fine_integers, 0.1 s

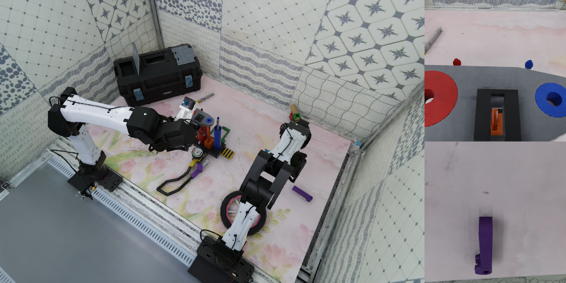R 385 -380 89, -2 -38 -93, 100 -9 1, 34. L 269 -3 273, 85 -1 -52, 0 -100 1, 30. Camera -131 -339 964, 46 30 -84, 54 -84 0
38531,-38047,8870,21045,19138,-4022,3415,26875,-345,27335,27359,4,15288,2996

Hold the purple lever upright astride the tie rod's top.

38484,-38057,8875,21045,19146,-4051,3396,27097,-350,27310,27349,19,15265,0
